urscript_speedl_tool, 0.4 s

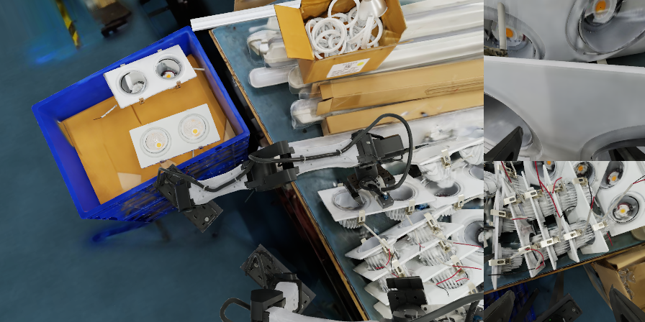R 355 730 -158, 49 87 9, 18 0 -98, 91. L 390 983 88, 38 67 -63, -91 16 -38, 80. Camera 1056, 0 98 20, 100 0 0

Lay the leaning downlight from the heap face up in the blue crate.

speedl(in_tool([0.000, 0.000, 0.000, 0.00, 0.00, 0.00]), a=5) # right
rq_move(0) # right
speedl(in_tool([-0.001, 0.002, 0.001, 0.01, 0.00, 0.00]), a=5) # left
rq_move(248) # left
